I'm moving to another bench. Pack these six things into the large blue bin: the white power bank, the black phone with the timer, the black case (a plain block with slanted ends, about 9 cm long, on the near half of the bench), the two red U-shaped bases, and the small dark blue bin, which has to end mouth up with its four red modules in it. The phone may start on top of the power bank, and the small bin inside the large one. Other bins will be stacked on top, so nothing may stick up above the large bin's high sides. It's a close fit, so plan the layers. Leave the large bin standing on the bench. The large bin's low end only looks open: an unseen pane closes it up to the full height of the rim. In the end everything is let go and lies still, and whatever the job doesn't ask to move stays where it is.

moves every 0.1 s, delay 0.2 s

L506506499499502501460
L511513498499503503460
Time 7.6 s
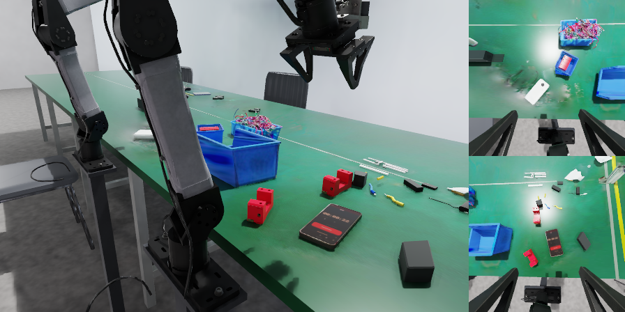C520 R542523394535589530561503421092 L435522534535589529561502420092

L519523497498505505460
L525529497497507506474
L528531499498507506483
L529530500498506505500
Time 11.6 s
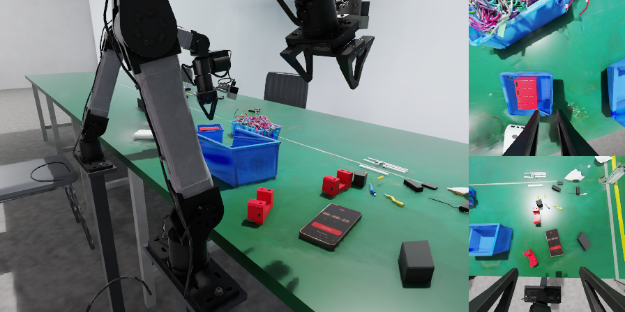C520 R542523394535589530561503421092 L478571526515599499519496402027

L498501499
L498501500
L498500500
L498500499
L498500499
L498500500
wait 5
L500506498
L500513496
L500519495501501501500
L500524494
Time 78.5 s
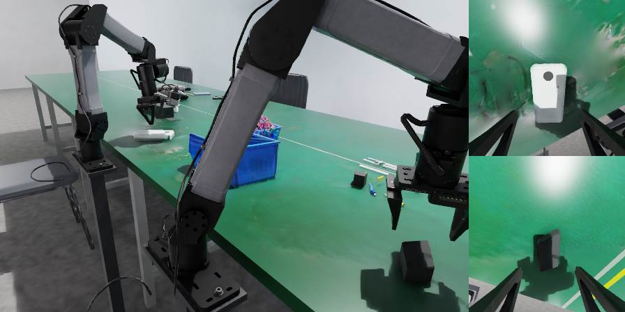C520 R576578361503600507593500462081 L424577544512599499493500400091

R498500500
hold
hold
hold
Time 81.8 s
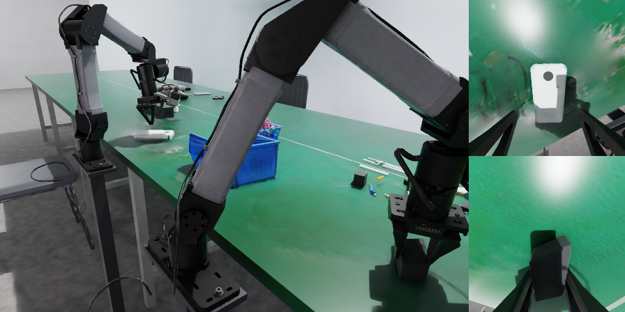C520 R573590361500600509594503465043 L424577544512599499493500400091

R471465534499493499490
R468471533499494501490
R468473533499494501490
R469471533499494500490
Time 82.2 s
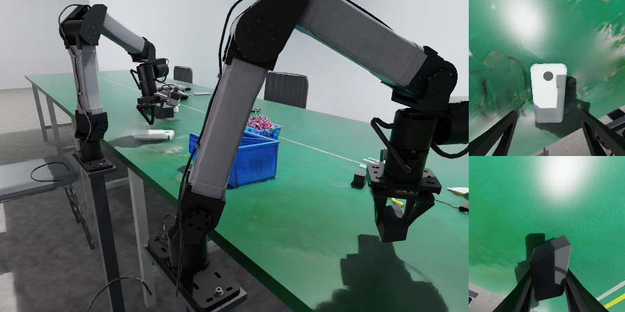C520 R568581374502600509597500478043 L424577544512599499493500400091

R469470532499494499490
R469470531499495499490
R468471530499495499490
R469472530499495499490
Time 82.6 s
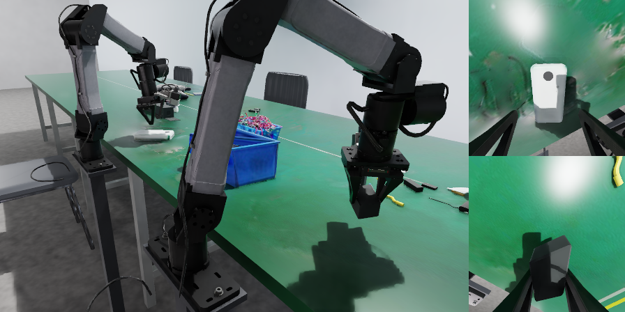C520 R561577386501600510599501488043 L424577544512599499493500400091

R469473529499495499490
R469472529498495499490
R470471529499495498490
R472468530499495498490
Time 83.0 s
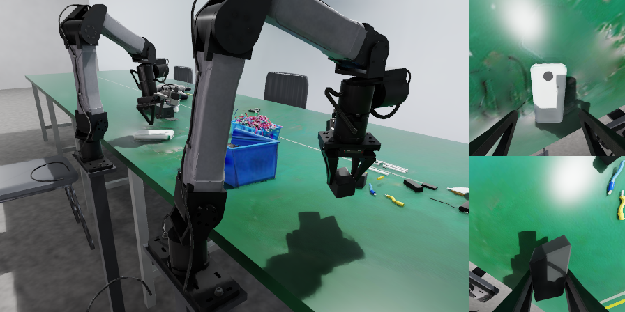C520 R552573398499600509600501499043 L424577544512599499493500400091

R476465531500496496490
R478463532501496495490
R477464531501496496490
R476467531501496496490
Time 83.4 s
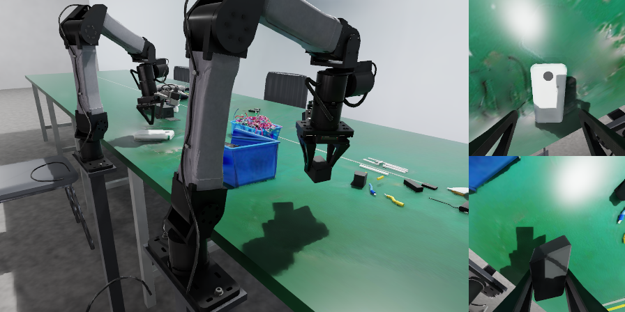C520 R543570410497600508600502509043 L424577544512599499493500400091

R476469531501495497490
R476473531500495497490
R477477531500495498490
R477482532499496498490
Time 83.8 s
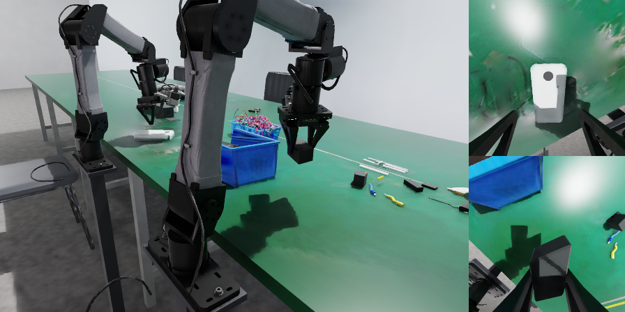C520 R536564421499600509598499519043 L424577544512599499493500400091

R477485532498496499490
R477486533499495499490
R477486533499495498490
R477488532499495498490
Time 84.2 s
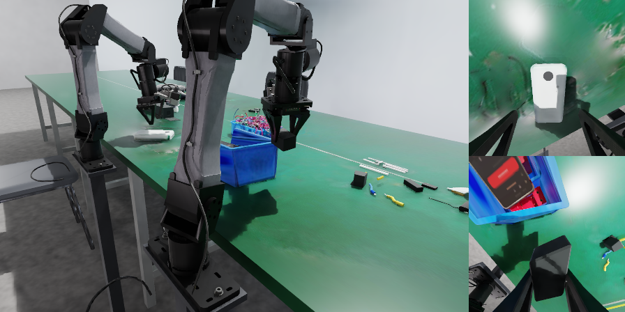C520 R528561434499600509596499529043 L424577544512599499493500400091

R477488533499495498490
R478489531500495498490
R481489527500496498490
R485488520
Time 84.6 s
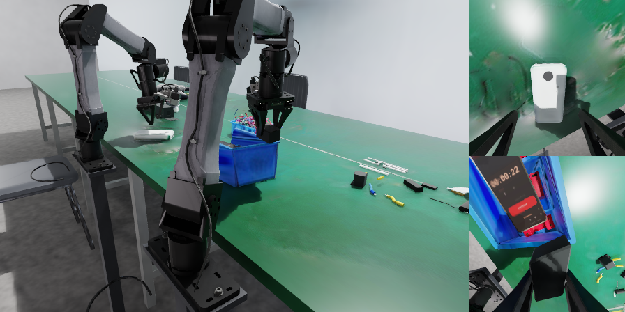C520 R520561446498600509592498538043 L424577544512599499493500400091

R488488517500499498490
R490488513499499498490
R491489511
R492489509499500498490
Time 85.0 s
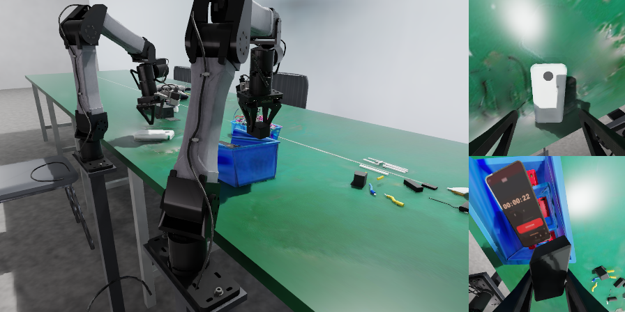C520 R515561454498600509590498543043 L424577544512599499493500400091

R494489506500500498490
R496489503
R496489504
R496489506500500498490
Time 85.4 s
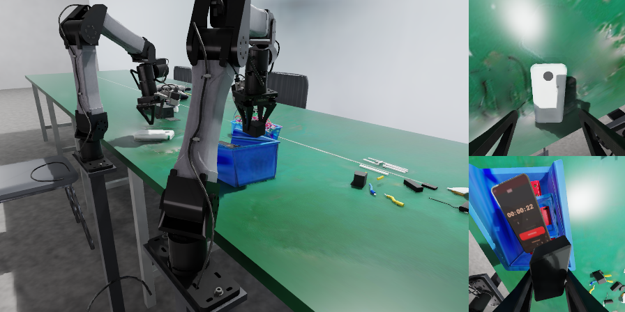C520 R512561458498600508589498546043 L424577544512599499493500400091

R495489507
R495489505
R496489501
R498489500
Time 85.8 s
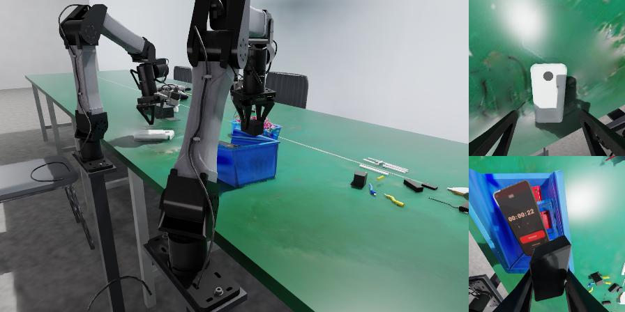C520 R511561460498600508588498547043 L424577544512599499493500400091

R499489499
R500489500
R500489500
R500489500
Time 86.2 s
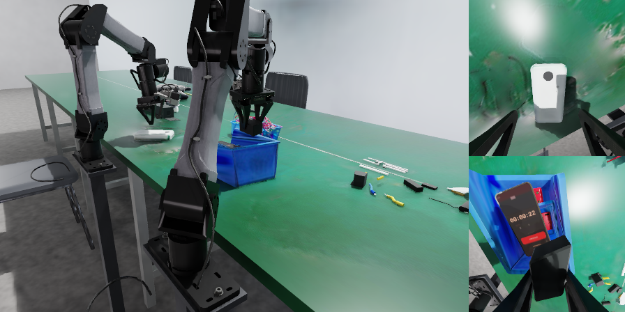C520 R511561460498600508588498547043 L424577544512599499493500400091

R499492499
R499495498
R499497498
R500497499
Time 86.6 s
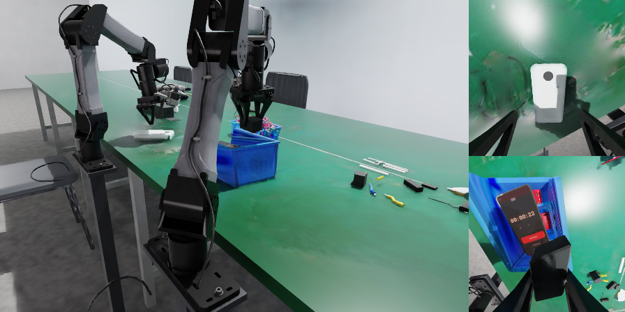C520 R511559460499600508589497546043 L424577544512599499493500400091

R501498501
R500498501
R500498501
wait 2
R499506502501500502490 L498506500
R498513503502500503490 L497512500
R498520503502500504490 L495518499
R497525504502501505490 L494522500
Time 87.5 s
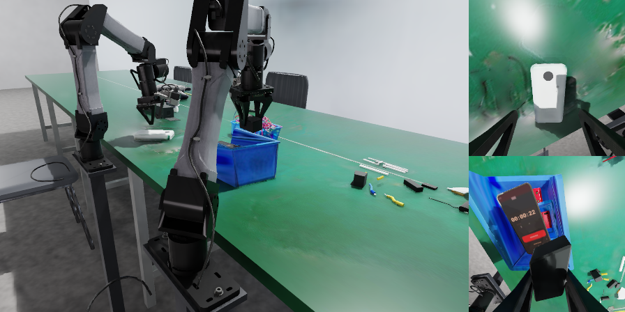C520 R510559460500600507589497546043 L424578543512599499493500400091

R498522505504501504490 L496522503
R499519506505501503490 L499520505
R500518505505501503490 L501518505
R501514506505501503490 L501518505
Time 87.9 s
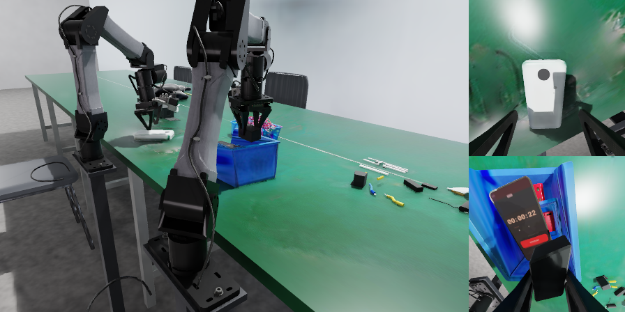C520 R510566460497600505589500546043 L422583542511599498494498400091

R501511506506501502490 L501518503
R502510505506501502490 L501516503
R502509502505501502490 L500514503
R503506502505501502490 L500513502
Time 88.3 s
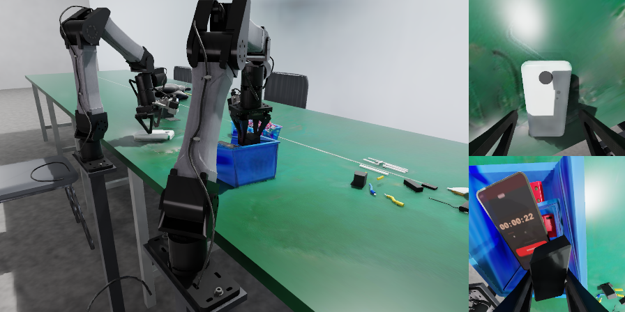C520 R509571460497600506589500546043 L422586543512599499494500400092

R504505503505501502490 L500514501
R504503502505501502490 L499513501
R503501501504501503490 L500514501
R502500500504500503490 L500514501
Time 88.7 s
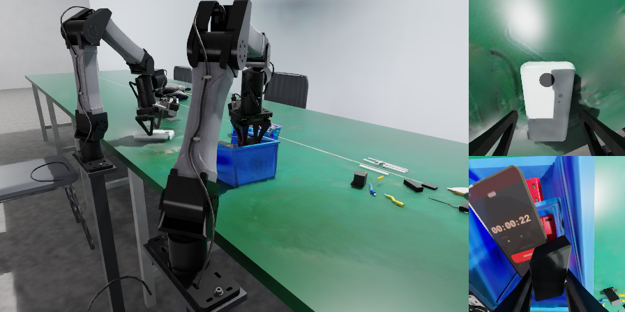C520 R510575461497600507589500546043 L422588543512599500494500400092

R501500500504500502490 L499513500
R501500500504500502490 L499511500
R501500499503500502490 L500509501
R501499500502500502490 L500508501
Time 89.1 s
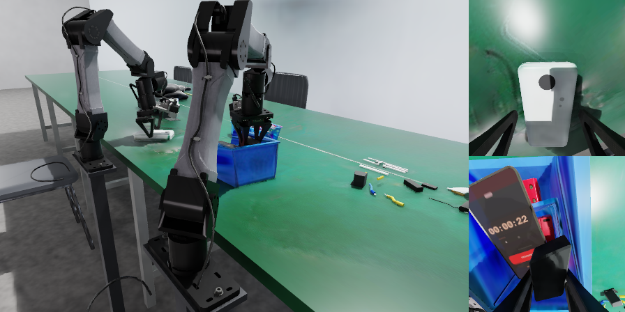C520 R510575461496600508589500545043 L422589543512599500494500400092

L499508500
L499507500
L499504500
hold
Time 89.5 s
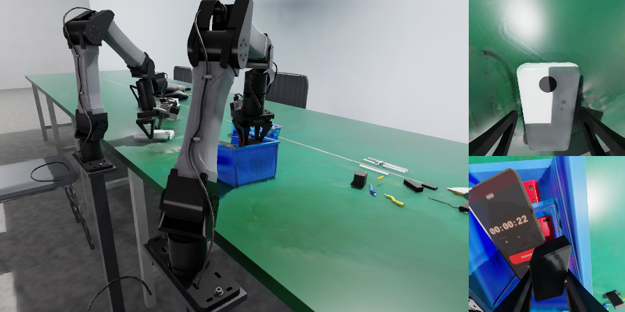C520 R510575461494599509590501544043 L422591543512599499494500400092

hold
hold
hold
hold
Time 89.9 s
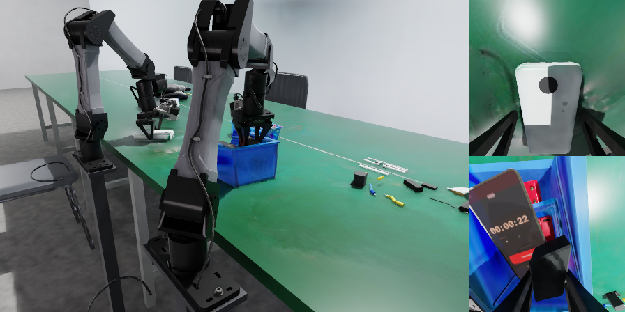C520 R510575461494599510589501545043 L422591543512599499493500400092

R500500500500500500514 L500500499500500500460
R500500500501500500506 L500500499500500500460
R500500500500500500505 L500500499500500500460
L500500500500500500460
R500498500 L500500500500500500460
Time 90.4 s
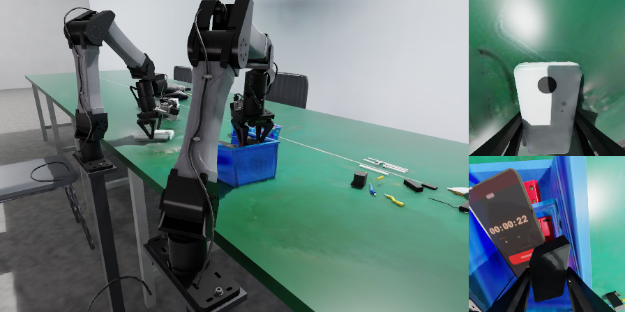C520 R510575461494599510589501545050 L422591543512599499493500400068

R500498500 L500500500500500500460
R500498500
R500498500
R500498500
R499489500 L501490499
R498480501 L501481499
R497467500 L507470493500503500490
R496460497499500499500 L513460487500506500490
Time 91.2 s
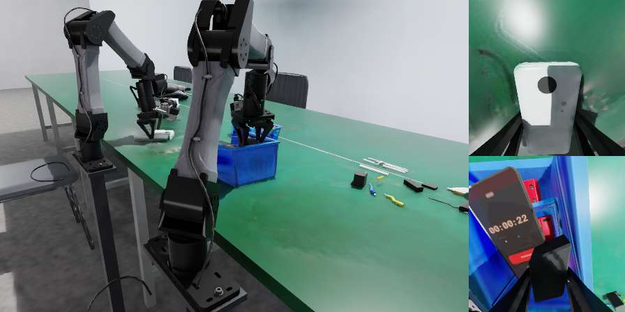C520 R510574461494599510589501545049 L422591543512599499493500400068

R498465483498500500540 L521455481501509500490
R502472471496500500540 L528453477503512499490
R507484459495500500524 L529456473502512499490
R512494455495500500500 L527459471501511500490
